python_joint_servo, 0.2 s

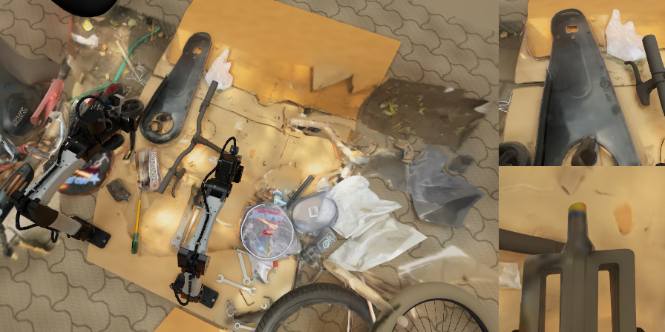R joints 9 126 118 -49 -3 -2, 549 -188 147, 52 13 -84, 21 -98 -3, 61. L joints -2 105 92 -14 0 0, 556 258 267, 89 -3 -45, -3 -100 0, 81. Camera 374 -357 1244, 18 9 -98, 45 -90 0
right.servo_j([0.152, 2.202, 2.057, -0.861, -0.050, -0.033])
right.gripper.move(0.061)
left.servo_j([-0.037, 1.830, 1.606, -0.239, -0.002, -0.006])
left.gripper.move(0.081)

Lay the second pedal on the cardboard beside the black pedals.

right.servo_j([0.403, 2.026, 1.862, -0.739, 0.000, 0.013])
right.gripper.move(0.021)
